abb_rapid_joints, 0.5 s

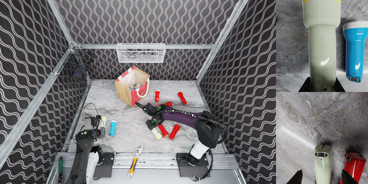R joints 50 98 66 -50 1 17, 213 -57 72, 9 10 -99, 55 -84 -3, 61. L joints 10 37 22 -50 7 8, 164 315 70, 43 -4 -90, 0 -100 5, 34. Camera -130 48 891, 63 0 -78, 1 -100 0
T_ROB_R: MoveAbsJ [50.0,98.0,65.7,-49.9,1.0,16.6], vmax, fine, tool0;
T_ROB_R: g_MoveTo 60.9;
T_ROB_L: MoveAbsJ [10.4,37.1,22.3,-50.5,7.2,8.0], vmax, fine, tool0;
T_ROB_L: g_MoveTo 33.5;

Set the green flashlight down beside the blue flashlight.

T_ROB_R: MoveAbsJ [50.2,103.4,62.6,-44.6,1.9,15.4], vmax, fine, tool0;
T_ROB_R: g_MoveTo 61.2;
T_ROB_L: MoveAbsJ [12.4,38.3,16.2,-45.2,4.9,11.2], vmax, fine, tool0;
T_ROB_L: g_MoveTo 0.0;
